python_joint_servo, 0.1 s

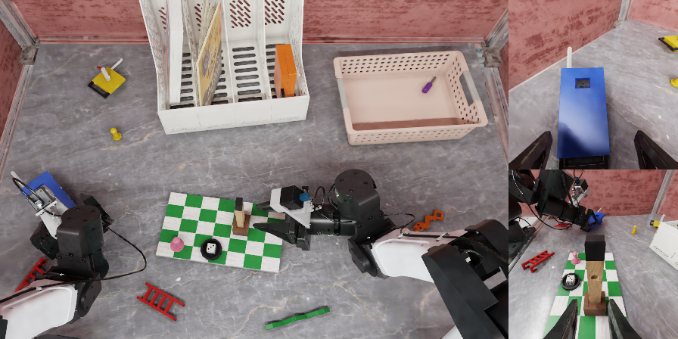R joints 28 101 31 47 -53 -18, 261 -11 98, 11 96 -25, 99 -11 -1, 31. L joints -6 77 9 31 -41 -27, 282 377 52, 68 56 -47, 64 -76 2, 84. Camera 12 -6 847, 42 1 -91, 2 -100 -1
right.servo_j([0.492, 1.764, 0.533, 0.827, -0.922, -0.318])
right.gripper.move(0.031)
left.servo_j([-0.104, 1.350, 0.163, 0.544, -0.709, -0.472])
left.gripper.move(0.084)

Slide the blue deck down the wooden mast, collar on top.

left.servo_j([-0.092, 1.458, 0.141, 0.733, -0.788, -0.433])
left.gripper.move(0.082)
